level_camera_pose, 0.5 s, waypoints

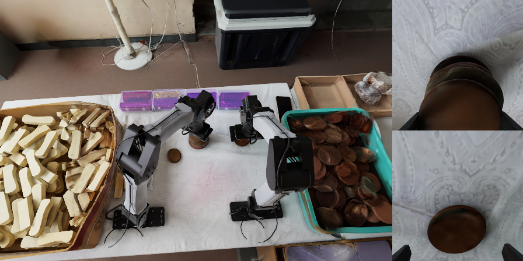R 196 830 403, -1 99 15, 100 0 8, 94. L -10 804 411, 7 99 11, 84 0 -55, 78. Camera 872, -2 88 47, 100 2 0
R549708351499599515600500508094 L497701353507599511584500445078

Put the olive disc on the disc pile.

R549708351499599515600500508095 L499703354508599513583500444071
